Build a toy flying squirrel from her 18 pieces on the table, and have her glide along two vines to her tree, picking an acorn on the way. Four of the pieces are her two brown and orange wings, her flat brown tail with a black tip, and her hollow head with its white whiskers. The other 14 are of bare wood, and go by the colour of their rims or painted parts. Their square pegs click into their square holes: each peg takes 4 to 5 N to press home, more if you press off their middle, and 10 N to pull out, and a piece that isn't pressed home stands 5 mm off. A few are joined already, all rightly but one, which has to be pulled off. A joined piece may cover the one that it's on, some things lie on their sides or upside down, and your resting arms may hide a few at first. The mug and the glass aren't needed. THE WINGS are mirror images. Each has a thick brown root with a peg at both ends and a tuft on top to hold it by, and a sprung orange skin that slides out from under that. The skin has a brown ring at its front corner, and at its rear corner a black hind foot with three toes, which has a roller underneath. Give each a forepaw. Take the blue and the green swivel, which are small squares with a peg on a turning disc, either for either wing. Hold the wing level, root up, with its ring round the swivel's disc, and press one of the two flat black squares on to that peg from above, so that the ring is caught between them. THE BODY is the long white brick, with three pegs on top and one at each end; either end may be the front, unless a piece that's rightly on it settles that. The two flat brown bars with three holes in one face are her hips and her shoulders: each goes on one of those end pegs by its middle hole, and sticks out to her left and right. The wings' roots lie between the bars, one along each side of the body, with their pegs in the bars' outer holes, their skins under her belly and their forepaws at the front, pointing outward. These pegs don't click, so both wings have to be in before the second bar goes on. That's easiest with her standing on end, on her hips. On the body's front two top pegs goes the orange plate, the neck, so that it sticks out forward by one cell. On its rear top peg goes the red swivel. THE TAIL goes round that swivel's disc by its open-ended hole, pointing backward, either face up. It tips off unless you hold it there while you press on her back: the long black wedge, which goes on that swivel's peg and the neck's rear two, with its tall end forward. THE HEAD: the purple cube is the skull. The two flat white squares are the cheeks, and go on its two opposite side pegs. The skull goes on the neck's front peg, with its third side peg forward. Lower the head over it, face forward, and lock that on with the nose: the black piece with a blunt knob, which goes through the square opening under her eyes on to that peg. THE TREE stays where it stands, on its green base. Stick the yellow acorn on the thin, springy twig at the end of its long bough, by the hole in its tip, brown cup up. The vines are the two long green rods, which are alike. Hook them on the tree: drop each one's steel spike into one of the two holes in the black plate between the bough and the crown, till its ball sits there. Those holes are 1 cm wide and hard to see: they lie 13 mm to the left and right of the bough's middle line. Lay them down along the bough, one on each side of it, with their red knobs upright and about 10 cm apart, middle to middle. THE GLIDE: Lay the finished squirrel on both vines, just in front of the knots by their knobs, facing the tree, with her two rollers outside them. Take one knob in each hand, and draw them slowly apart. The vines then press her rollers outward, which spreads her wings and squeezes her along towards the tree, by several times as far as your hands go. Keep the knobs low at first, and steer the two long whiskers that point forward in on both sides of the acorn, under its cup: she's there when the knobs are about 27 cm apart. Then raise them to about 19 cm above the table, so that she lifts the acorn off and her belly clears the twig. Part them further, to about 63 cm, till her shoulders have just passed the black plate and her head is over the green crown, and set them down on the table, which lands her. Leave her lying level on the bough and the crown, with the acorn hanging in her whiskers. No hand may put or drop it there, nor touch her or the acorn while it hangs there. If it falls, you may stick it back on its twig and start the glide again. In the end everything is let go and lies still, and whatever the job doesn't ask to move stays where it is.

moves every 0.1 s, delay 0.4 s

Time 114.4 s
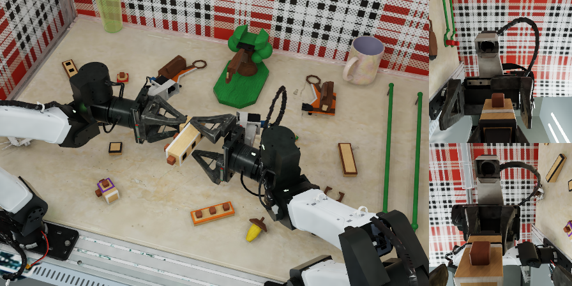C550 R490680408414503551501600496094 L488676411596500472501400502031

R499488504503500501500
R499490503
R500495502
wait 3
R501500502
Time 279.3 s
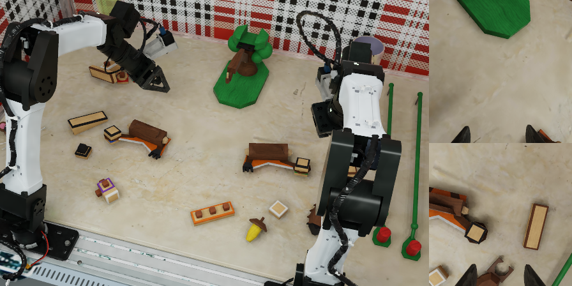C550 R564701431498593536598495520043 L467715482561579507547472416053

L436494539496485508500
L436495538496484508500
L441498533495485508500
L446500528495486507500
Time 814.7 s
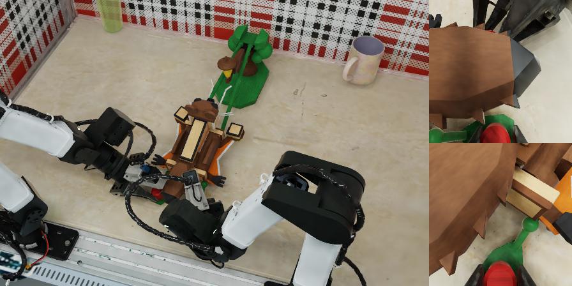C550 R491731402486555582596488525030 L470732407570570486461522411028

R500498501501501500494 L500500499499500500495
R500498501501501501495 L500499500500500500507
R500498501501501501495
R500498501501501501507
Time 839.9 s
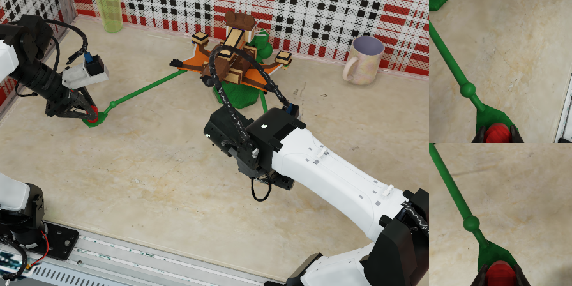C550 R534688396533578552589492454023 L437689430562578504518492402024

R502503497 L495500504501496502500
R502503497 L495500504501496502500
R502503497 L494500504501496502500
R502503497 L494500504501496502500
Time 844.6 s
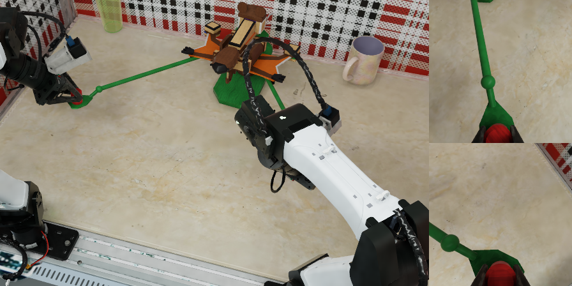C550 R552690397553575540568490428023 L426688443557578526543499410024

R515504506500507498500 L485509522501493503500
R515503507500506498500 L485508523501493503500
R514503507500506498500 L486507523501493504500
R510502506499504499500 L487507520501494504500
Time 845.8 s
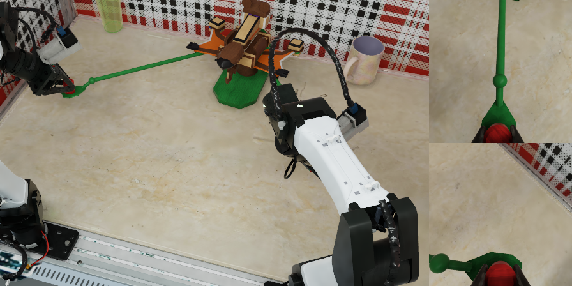C550 R565691400563572529551489415023 L420690453553578534555499416024

R501502503 L493506513502498503500
R500502503 L493505512502498503500
R499502503 L494505512502498503500
R499502503 L494505512502498503500
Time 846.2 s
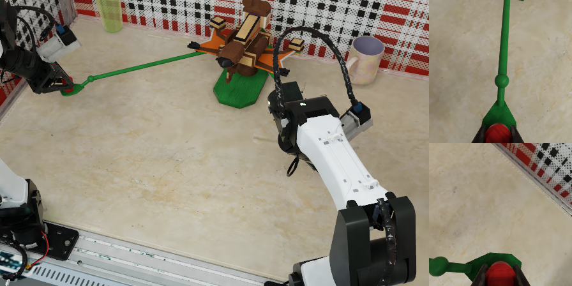C550 R567691401564571528549489414023 L419690455552578535556499417024

R499502502 L494505512502498503500
R499502503 L494505512502498503500
R499502503 L494505512502498503500
R499502503 L495504510
R499502503 L497503507
R499502503 L498501504
R499502502 L499500503
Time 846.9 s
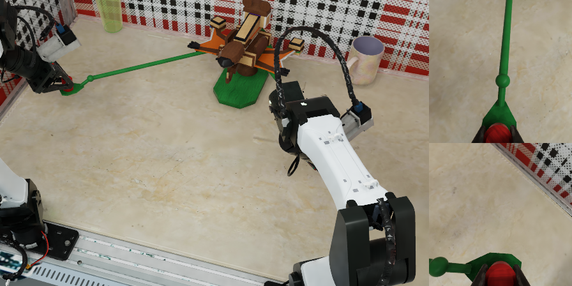C550 R567691401564571528549489414023 L418690456551578535557500418024

R499501502
R498501501
R498501501
R498501501
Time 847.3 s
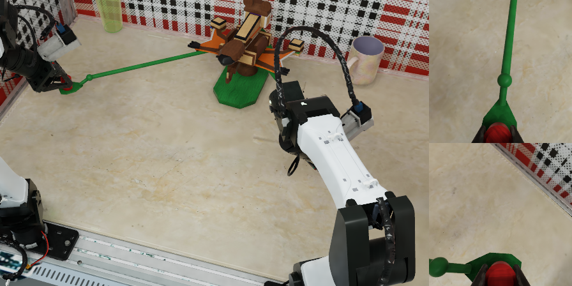C550 R567691401565571527549489413023 L417691458549579537558502419024

R498501501
R498501501
R498501501
R498500501
R498500501
hold
R498500501
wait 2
R498501501 L501501500
R498502501 L501502500
R499504500501500501500 L500504499500500498500
R499507500 L500506499
R498510500502500501500 L501510498501501497500
R498514499503500502500 L501513497501501496500
R498516499504499502500 L501516496501501495500
R498517499505499502500 L502516496502501496500
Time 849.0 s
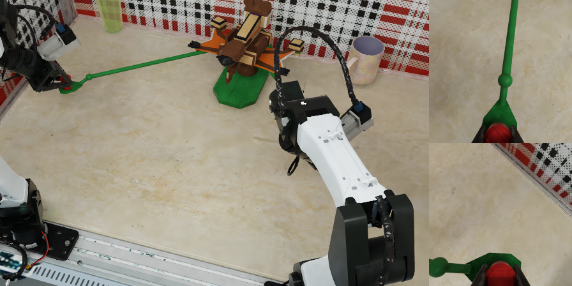C550 R567691401565571527549489413023 L417692458549579537558502419024

R498517499505499503500 L502515495502502496500
R498517500505499503500 L503515495503502496500
R498517500505499503500 L503514496503502496500
R497517500505499503500 L503514496503502496500
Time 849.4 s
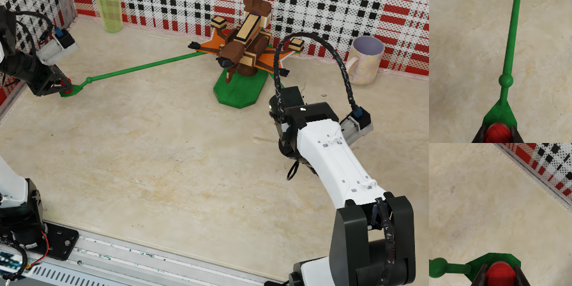C550 R567695401564571528548491413023 L416695459551577538559501420024

R497518500505499503500 L503514496503502496500
R497518500505499503500 L504514496503502496500
R497519501505499503500 L504516496503502496500
R497519501505499504500 L504516497504502495500
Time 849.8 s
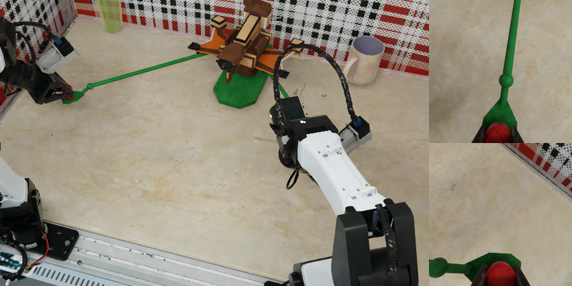C550 R567699400564571531548495413023 L416700458553575539560499420024

R497521501505499504500 L504519497504503495500
R497523502506499504500 L504520498504503494500
R497527503506499505500 L504523499504503493500
R497529504507499505500 L504525500504502493500
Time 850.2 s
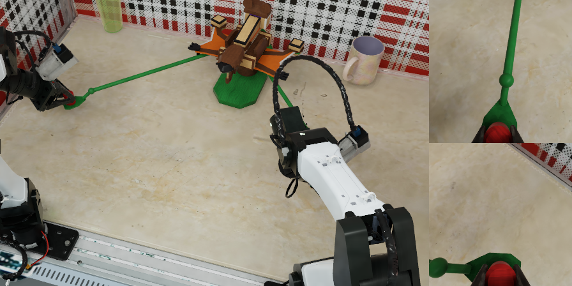C550 R568704400563570534548499412023 L416705458555572541560499420024

R497530505508499506500 L505527501504502492500
R497532505508498506500 L505528502505503492500
R497531506508498506500 L505528503505503492500
R498529507507498506500 L506526503505503493500
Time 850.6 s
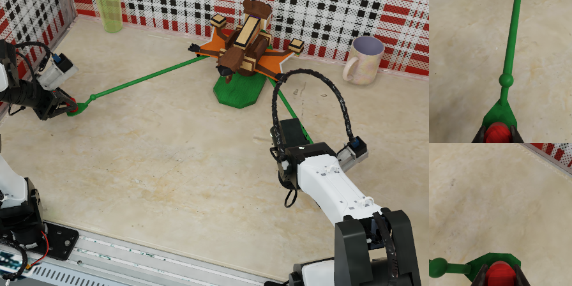C550 R568711401562569537548504412023 L416711458559569543560498420024

R497520506505498505500 L506516502505502495500
R497518506505498505500 L506513502504502495500
R497517506504498504500 L506512501504502495500
R498518505504498504500 L507513499502502494500
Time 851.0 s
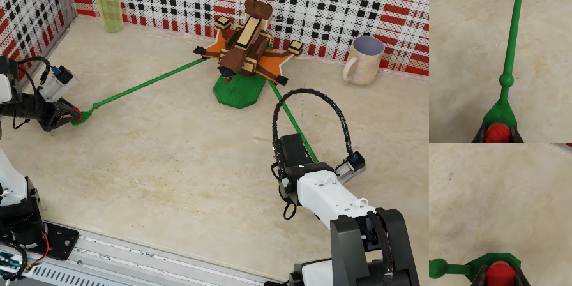C550 R568720401560568542548512413023 L416720459564563544559496420024

R497516505504498504500 L508512497501502494500
R497514504504498504500 L507509497501502494500
R497513504503498504500 L507509497501502494500
R497513504503498504500 L508509496500502494500
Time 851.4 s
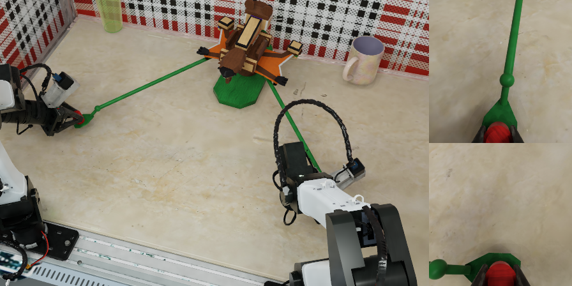C550 R568724403559567545547516413023 L416725462565560546559499419024

R497512504503498504500 L508508495500502494500
R497511503503498504500 L508506495500502494500
R497509503502498504500 L508505494500502495500
R496507502502498504500 L508503493499502495500
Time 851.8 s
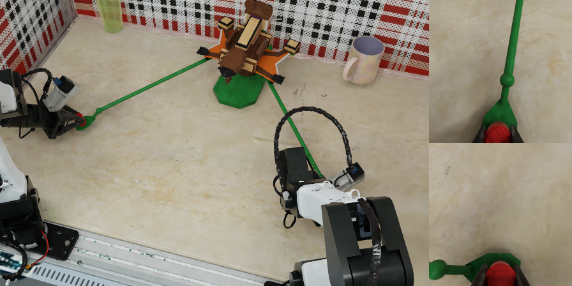C550 R569728404559566546547519414023 L416728463567558547559499419024

R496505501501498503500 L508502492499502495500
R495505501501497503500 L508502492498503495500
R495505501501498503500 L508501491498503495500
R495505501501498503500 L508501491498503495500
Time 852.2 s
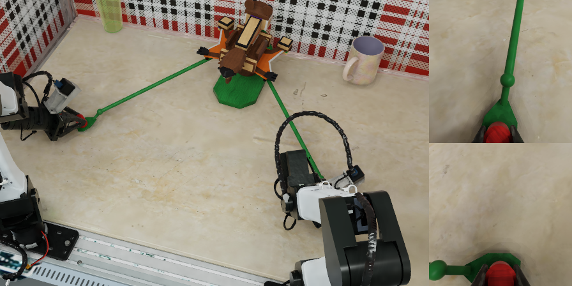C550 R569730404558566547547520414023 L416730464567556548559499419024

R495505501501498503500 L508501491498502495500
R496504501501498503500 L508501491498502495500
R496504500501498503500 L508501491498502495500
R496504501501498503500 L508501491498502496500
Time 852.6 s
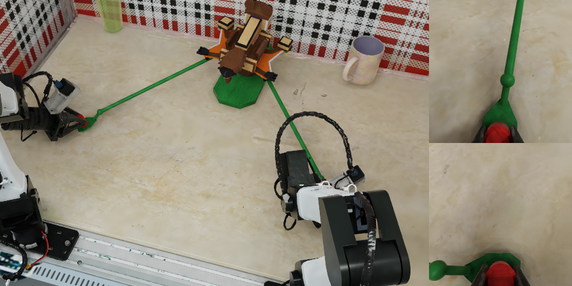C550 R569730404558566547547521414023 L416731464567556548559499419024

R495504501501497503500 L508501491498502496500
R495504501501497503500 L507501492498502496500
R495504501501497503500 L507501492498503496500
R495504501501497503500 L508501491498503496500
R495504501501498503500 L508501491498503496500
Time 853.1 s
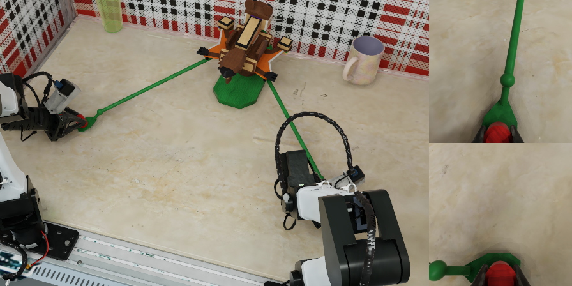C550 R569730405558566547547521414023 L416731464567556549559500419024

R496503501501498503500 L507501492498502496500
R497502501 L508501492498502496500
R498501501 L507501492498502496500
R498500501 L507501492498503496500
R498500501 L508501492498503496500
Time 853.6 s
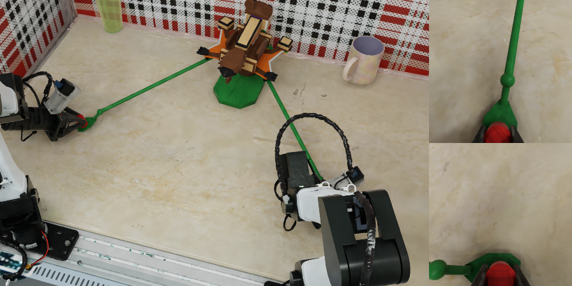C550 R569731405557567548547521414023 L416731464567556549559500419024

R498500501 L508501492498502496500
R498500501 L507501491498502496500
R498500501 L507501492498502496500
R498500501 L508501492498503496500
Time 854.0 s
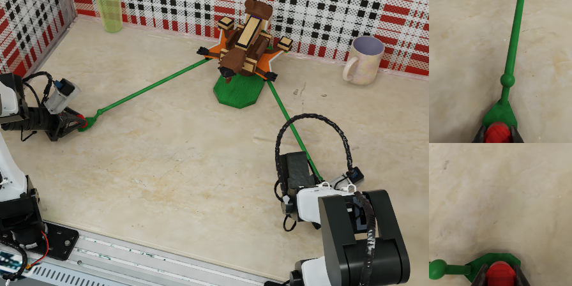C550 R568731404557567548547522415023 L416731464567556549559500419024

L507501491498503496500
L507501492498503496500
L507501492498502496500
L507501492498502496500
L507501491498502496500
R500499501501500500540 L507501492498503496540
R500499501501500500540 L507501492498503496540
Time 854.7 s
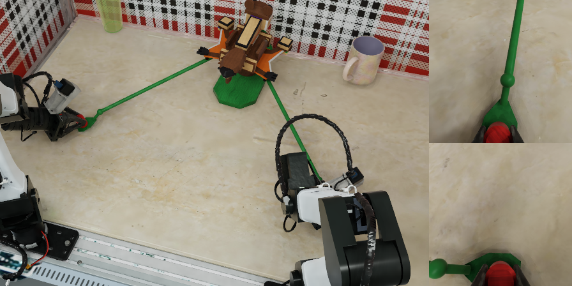C550 R568731404556567549548522415023 L416731464567556549559500419024

R501500500500500500524 L507501492498502496524
R501501498 L507500492498502496500
R501501498 L507500492498502496500
R501502498 L507500492499503496500
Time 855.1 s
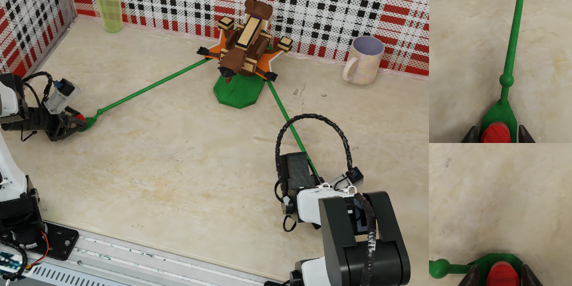C550 R568731405555567550548523415051 L416731464567556549559499419051

R501502498 L507500492499503496500
R501502498 L507500492498503496500
R501502498 L508500492498503496500
R501502498 L508499492498503496500
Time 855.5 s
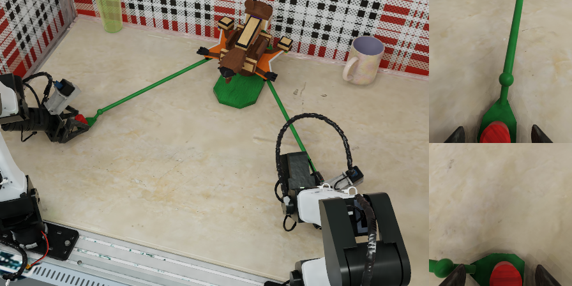C550 R568731405555567550549523416063 L416731464567556548559499419063

R501502498 L508499492498503496500
R501499497 L507496493499502496500
R501496497 L506493494499502497500
R501487497 L505483495
R501480497 L503473497500501499500
R501472499 L501462500504498497500
R501469498 L500456502506496495500
R502470495497501499500 L501456499508492490500
R502471493496501499500 L503456497510490484500
R502475492495501499500 L505455495513489480500
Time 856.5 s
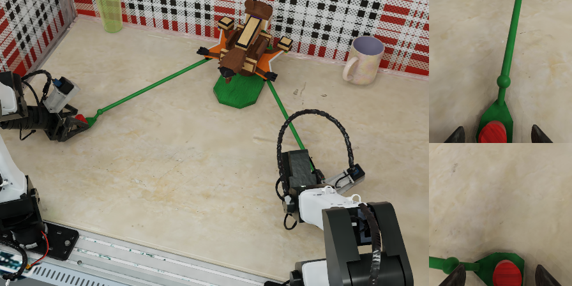C550 R568727405554566551549525416063 L416727463567556549559499419063

R502478492495501499500 L505452497516488478500
R502485492495501499500 L504450501517489480500
R503489492496501499500 L503450503518491482500
R502493494497501499500 L502457504515494486500
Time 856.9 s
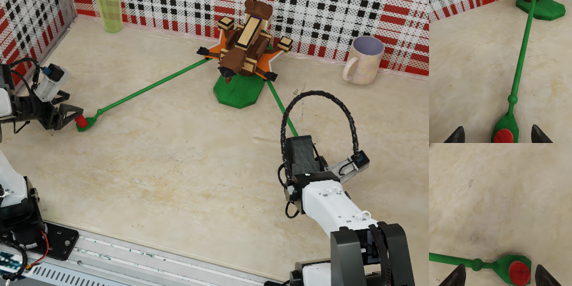C550 R567717407554565553549527417063 L414715464564546561567503426063

R502495496 L502465503513496489500
R502495497 L503475501509498493500
R502495498 L503482500507500496500
R501494499 L503487499505501499500
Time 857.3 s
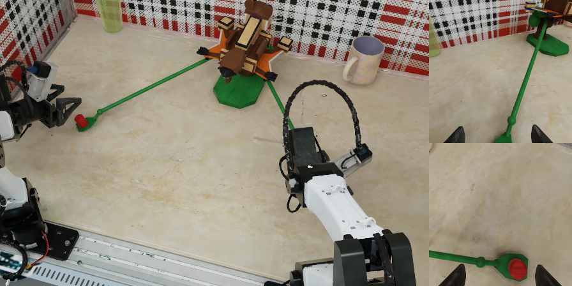C550 R568712405554567551549524416063 L415705463562527574577499436063

R501494499 L504491499504501500500
R501494499 L504493498504501500500
R501494499 L504493498504501500500
R501494499 L504494498504501501500
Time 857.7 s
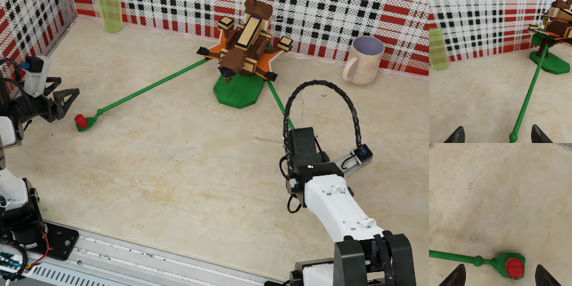C550 R568713405555567550549523416063 L414700464561518578579497439063

R501495500 L504495498503501501500
R501496499 L504496498503501501500
R501496499 L503495498503501501500
R501496500 L503496498503501501500
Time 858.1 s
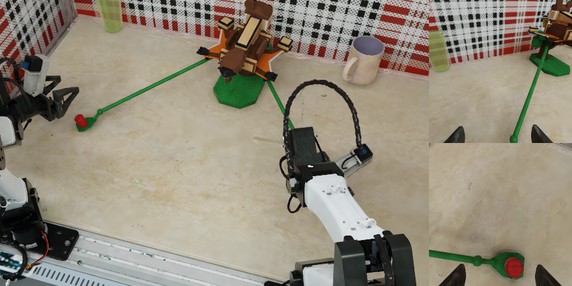C550 R568712405555567550549523416063 L414699464560517578579497439063

R501496500 L504496498503501501500
R501496500 L504496498503501501500
R501495500 L504496498503501501500
R501495500 L503496498503501501500
R501496500 L503496498503501501500
R501497499 L503496498
R502498499 L503496498
R501498499 L503496498
R501498499 L502496498
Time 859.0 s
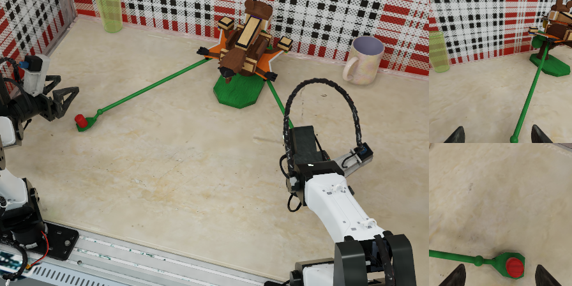C550 R568712405555567550549523416063 L414699464560516578579497439063

R501498499 L502497498
R501498499 L502497498
R501498499 L503498498
R501497499 L503498498
R501497500 L503498498
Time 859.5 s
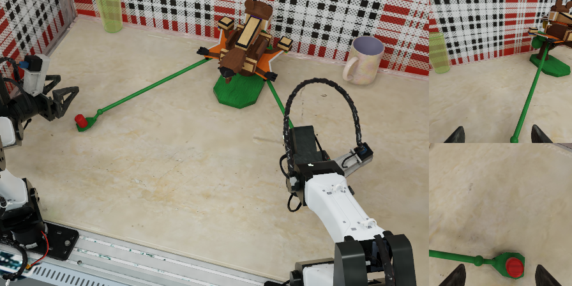C550 R568712405555567550549523416063 L414698464560516578579498439063

R502498500 L502498498
R502498500 L502498498
L502497499
L503497499
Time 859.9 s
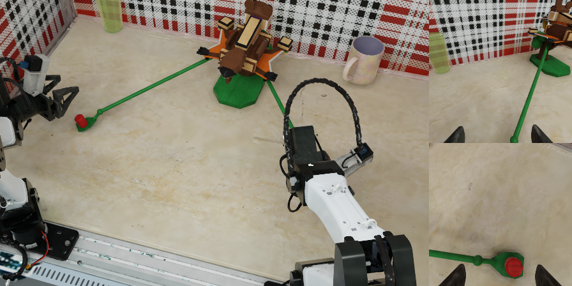C550 R568712405555567550549523416063 L414698464560516578579498439063

L503497498
L502497499
L502497499
L502497499
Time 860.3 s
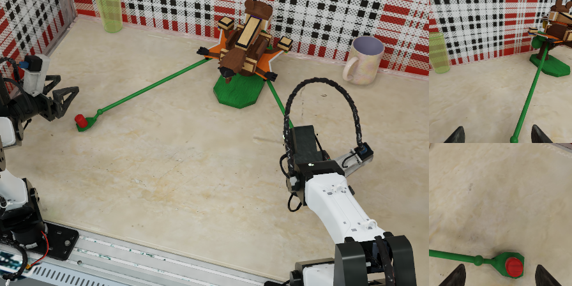C550 R568711405555567550549523416063 L414698464560516578579498439063

L503497499
L502497499
L502497499
L502497499
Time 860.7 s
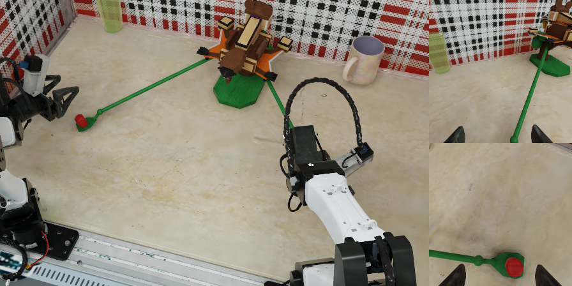C550 R568711405555567550549523416063 L414698464560516578579498439063

L503497499
L502497499
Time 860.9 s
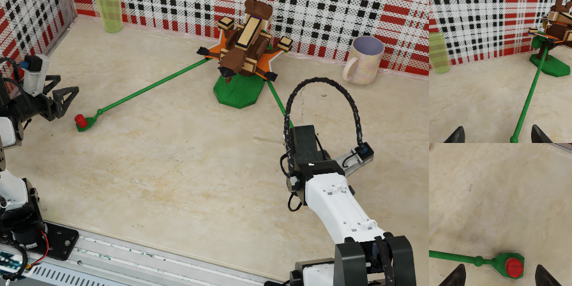C550 R568711405555567550549523416063 L414698464560516578579498439063

done
